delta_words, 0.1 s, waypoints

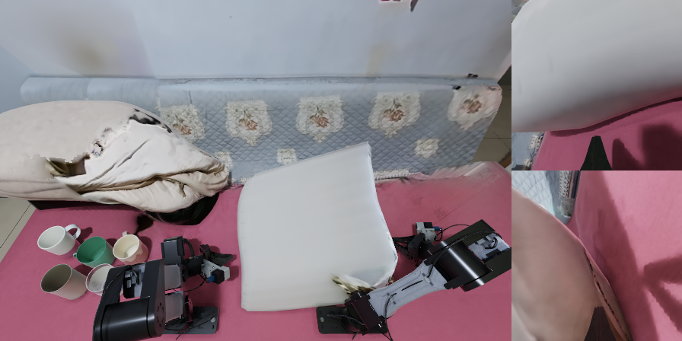R 469 786 332, -62 51 59, 40 86 -31, 0. L -87 801 283, 88 31 36, 5 70 -72, 0. Camera 885, 0 77 63, 100 0 0

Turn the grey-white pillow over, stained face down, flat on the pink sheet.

R left 23 down 4 near 4 ccw 2 tipright 1 L right 24 down 3 near 1 cw 9
